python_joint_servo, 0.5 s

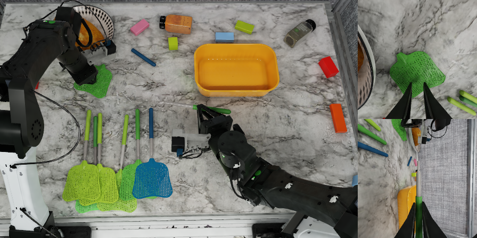R joints 46 79 21 41 22 -74, 301 -76 140, 88 39 -28, 32 -4 95, 12. L joints -5 132 105 -59 8 50, 457 241 30, 7 -14 -99, -82 -57 2, 21. Camera 6 -4 850, 36 -2 -93, -2 -100 2
right.servo_j([0.805, 1.385, 0.372, 0.717, 0.378, -1.286])
right.gripper.move(0.012)
left.servo_j([-0.085, 2.297, 1.835, -1.029, 0.136, 0.872])
left.gripper.move(0.021)

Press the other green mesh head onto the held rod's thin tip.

right.gripper.move(0.000)
left.servo_j([-0.084, 2.305, 1.768, -0.937, 0.135, 0.876])
left.gripper.move(0.022)
